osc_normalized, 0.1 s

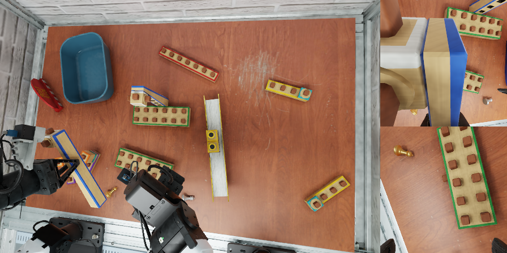R 186 7 125, 1 52 -85, 87 -43 -26, 93. L 252 188 233, 32 -22 -92, 11 -96 27, 20. Camera 318 -181 696, 9 17 -98, 7 -98 -17

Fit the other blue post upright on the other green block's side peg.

[-0.031, -0.026, 0.043, 0.056, 0.035, -0.041, -1.00, -0.026, -0.080, 0.010, -0.073, -0.034, -0.017, 1.00]
